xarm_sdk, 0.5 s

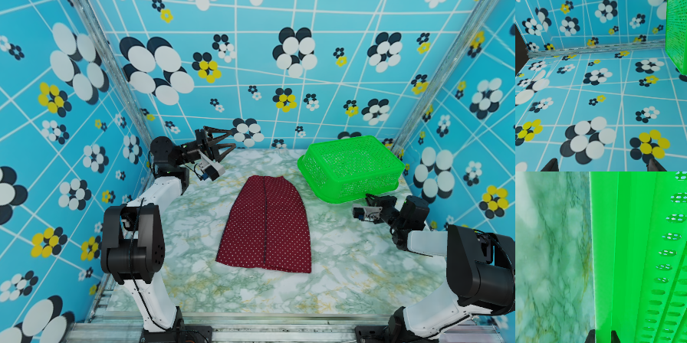R 428 -338 84, 90 25 -36, 37 0 93, 9. L 462 156 342, 29 -95 12, 12 -9 -99, 59. Camera -46 66 797, 64 1 -76, 0 -100 -1
right.set_servo_cartesian([428.1, -338.2, 84.2, 111.4, -5.4, 103.5])
right.set_gripper_position(79)
left.set_servo_cartesian([461.8, 156.4, 341.7, -82.9, 5.0, -162.5])
left.set_gripper_position(548)

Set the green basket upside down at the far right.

right.set_servo_cartesian([441.6, -366.8, 53.0, 111.2, 1.7, 96.3])
right.set_gripper_position(0)
left.set_servo_cartesian([480.1, 175.9, 337.5, -80.8, -0.7, -156.5])
left.set_gripper_position(553)
